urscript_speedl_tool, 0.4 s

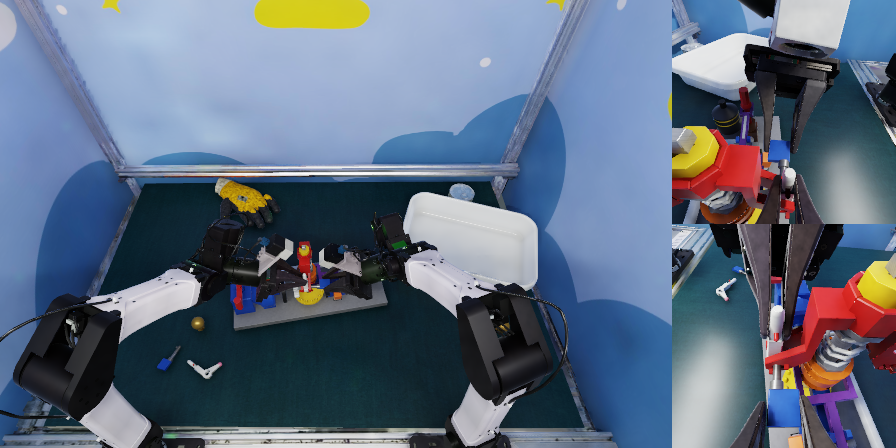R -16 744 443, -85 52 2, -2 -7 100, 23. L -77 718 434, 94 33 5, 8 -6 -99, 10. Camera 883, 0 77 64, 100 0 0

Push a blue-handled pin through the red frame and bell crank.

speedl(in_tool([-0.002, 0.001, -0.001, 0.00, 0.00, 0.00]), a=5) # right
rq_move(255) # right
speedl(in_tool([-0.001, -0.003, -0.002, 0.00, 0.00, 0.00]), a=5) # left
rq_move(242) # left
